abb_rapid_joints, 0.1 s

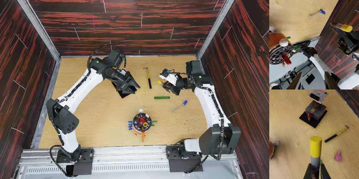R joints 1 80 73 -55 -37 -56, 322 -201 232, 36 60 -71, 89 -44 9, 14. L joints -35 108 111 -69 49 -62, 274 -37 278, -22 -77 -60, 38 -63 67, 40. Camera -108 -8 936, 50 -3 -86, -3 -100 1
T_ROB_R: MoveAbsJ [0.7,80.1,73.4,-55.3,-37.4,-55.8], vmax, fine, tool0;
T_ROB_R: g_MoveTo 14.1;
T_ROB_L: MoveAbsJ [-34.6,108.1,110.6,-68.6,49.1,-62.4], vmax, fine, tool0;
T_ROB_L: g_MoveTo 39.6;

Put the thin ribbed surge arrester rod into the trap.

T_ROB_R: MoveAbsJ [1.9,76.7,68.3,-45.5,-44.7,-64.9], vmax, fine, tool0;
T_ROB_R: g_MoveTo 0.0;
T_ROB_L: MoveAbsJ [-34.6,109.0,112.3,-67.9,51.8,-63.5], vmax, fine, tool0;
T_ROB_L: g_MoveTo 40.7;
